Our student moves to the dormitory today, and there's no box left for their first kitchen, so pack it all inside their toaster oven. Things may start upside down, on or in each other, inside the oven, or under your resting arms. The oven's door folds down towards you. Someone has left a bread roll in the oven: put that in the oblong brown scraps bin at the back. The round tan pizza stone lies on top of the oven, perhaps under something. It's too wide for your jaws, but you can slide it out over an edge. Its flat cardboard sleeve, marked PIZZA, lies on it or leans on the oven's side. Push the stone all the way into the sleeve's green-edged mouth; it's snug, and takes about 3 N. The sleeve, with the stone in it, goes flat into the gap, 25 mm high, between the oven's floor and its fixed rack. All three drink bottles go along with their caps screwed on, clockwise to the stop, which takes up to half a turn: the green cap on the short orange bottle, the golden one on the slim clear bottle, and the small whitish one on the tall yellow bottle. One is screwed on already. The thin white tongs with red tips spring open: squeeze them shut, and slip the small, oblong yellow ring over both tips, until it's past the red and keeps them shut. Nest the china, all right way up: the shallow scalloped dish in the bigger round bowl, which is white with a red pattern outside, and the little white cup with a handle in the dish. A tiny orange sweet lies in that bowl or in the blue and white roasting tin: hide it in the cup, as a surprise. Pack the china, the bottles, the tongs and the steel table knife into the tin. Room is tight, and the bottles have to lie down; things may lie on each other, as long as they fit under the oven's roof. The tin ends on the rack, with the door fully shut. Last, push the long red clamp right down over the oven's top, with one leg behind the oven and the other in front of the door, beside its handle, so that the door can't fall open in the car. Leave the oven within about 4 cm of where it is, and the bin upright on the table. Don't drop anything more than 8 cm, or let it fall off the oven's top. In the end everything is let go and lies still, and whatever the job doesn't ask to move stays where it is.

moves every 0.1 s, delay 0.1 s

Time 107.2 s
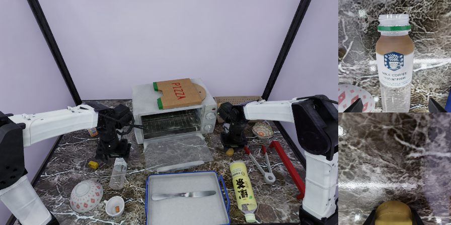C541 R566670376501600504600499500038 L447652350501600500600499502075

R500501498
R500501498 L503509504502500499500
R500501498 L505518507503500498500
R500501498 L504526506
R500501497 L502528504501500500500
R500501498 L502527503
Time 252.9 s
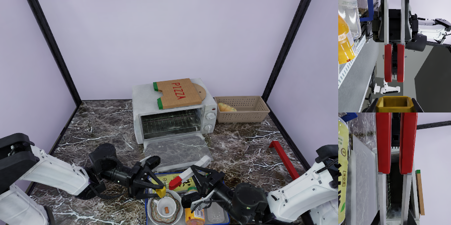C541 R516635331432507573506401515025 L494630310594501466507402517036

L511502507
L508498504
L505497501
L502498500
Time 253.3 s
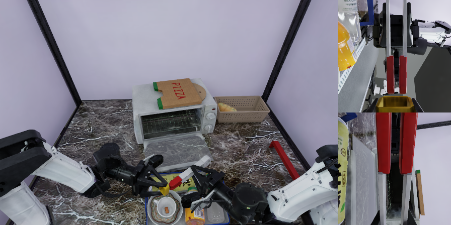C541 R516635331432507573507401515025 L496630312594500466506402516036

hold
hold
hold
hold
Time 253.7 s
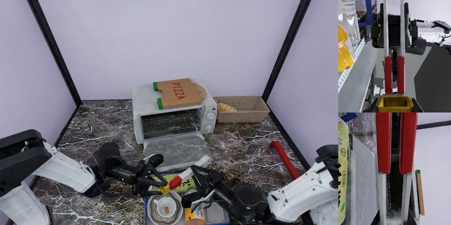C541 R516635331432507573507401515025 L497630312594500466506402517036

hold
hold
hold
hold
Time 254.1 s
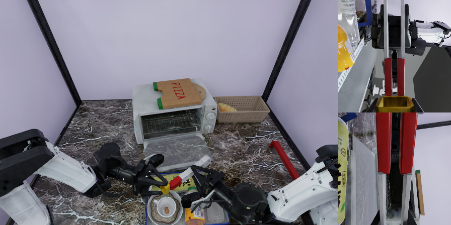C541 R516635331432507573507401515025 L497630312594499466506402517036

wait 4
L504501499
L507502499
L510502501
L510502506
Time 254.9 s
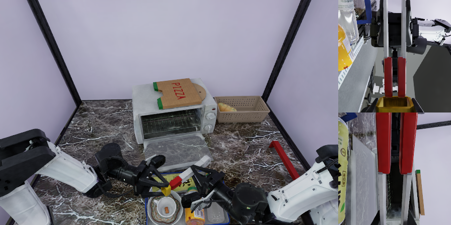C541 R516635331432507573507401515025 L498630311593499463506402518036

L510501509
L510501510
L510502510
L510503510
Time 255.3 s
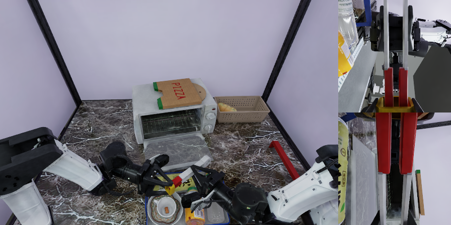C541 R516635331432507573506401515025 L501631312593499463506402518036

L514502513
R498498500 L518502516
R496497499 L522501518
R497497500 L519503516
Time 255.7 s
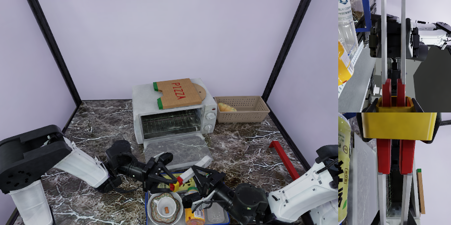C541 R517635331432508573506401516025 L505631316593499463505402517036

R497497501 L514504513499497502490
R498497501 L512504511499497502490
R498497501 L511504509499498502490
R499498501 L510504509
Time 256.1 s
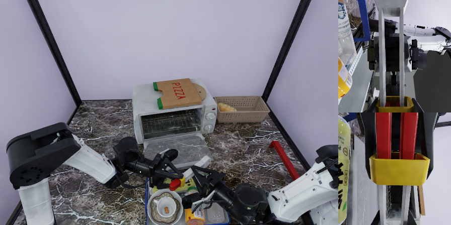C541 R516635331432507573506401516025 L509632319593499464505402517036

R499498501 L509504508
R499498501 L508503507
R499498501 L509502507
R499499501 L508502506499498501490
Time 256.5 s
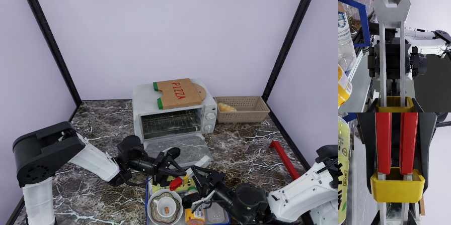C541 R516635331432507573506401516025 L512632321593499464505402517036

L506502504
L503502502
L502502500
L502502500
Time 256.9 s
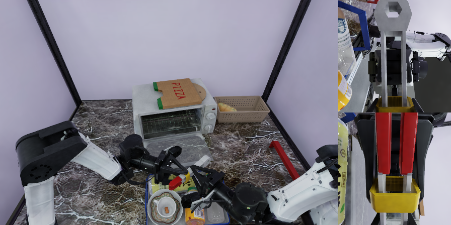C541 R516634331432507573507401515025 L513632322594499465505402517036

L502502500
L502502499
L501501499
hold
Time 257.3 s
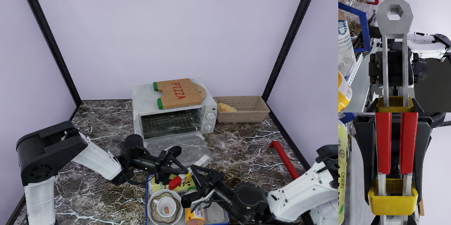C541 R516634331432506573507401515025 L513633323594499466505402517036

hold
hold
hold
hold
